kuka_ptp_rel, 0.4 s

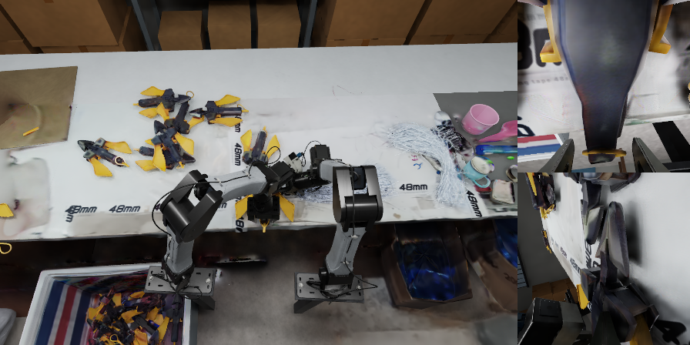R joints 5 111 57 -28 -58 8, 318 -57 43, 1 86 -52, 5 -52 -85, 0. L joints -47 108 72 -57 10 -48, 199 -24 31, -18 -8 -98, 4 -100 8, 54. Camera -154 -6 969, 49 1 -87, 4 -100 1

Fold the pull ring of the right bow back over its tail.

R: PTP_REL {A1 0.01, A2 -0.14, A3 -0.23, A4 0.36, A5 0.02, A6 -0.01}
L: PTP_REL {A1 0.00, A2 -0.08, A3 -0.04, A4 0.00, A5 0.00, A6 -0.01}
L: GRIP(52.4)
